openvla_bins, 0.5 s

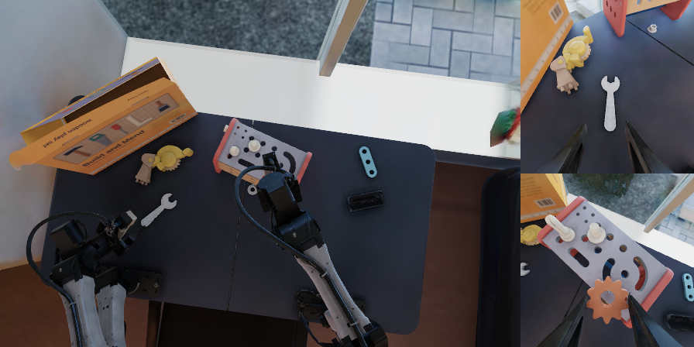R 35 17 947, -15 -44 88, 96 -29 1, 51. L -365 142 1050, 51 -43 74, 69 72 -6, 49. Camera 1144, 0 -10 -99

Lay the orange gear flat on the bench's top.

137 111 144 129 129 128 28 128 128 128 128 128 128 139
